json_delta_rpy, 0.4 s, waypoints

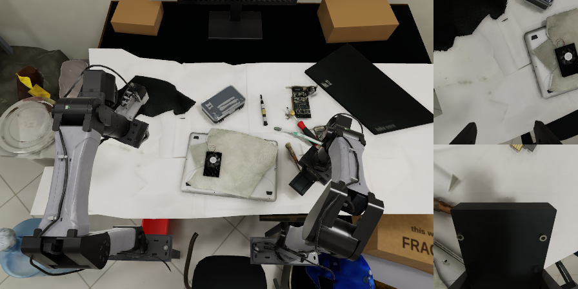R 237 -321 77, -2 1 -100, -69 -73 1, 57. L 286 211 255, 32 -15 -93, -39 -92 1, 60. Camera -41 -26 899, 41 2 -91, 3 -100 -1

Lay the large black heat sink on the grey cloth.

{"right": {"position": {"x": 33.5, "y": 153.9, "z": 16.4}, "rotation": {"roll": -0.2, "pitch": -0.8, "yaw": 25.1}, "grip": 0.43}, "left": {"position": {"x": 0.0, "y": -0.1, "z": -0.2}}}
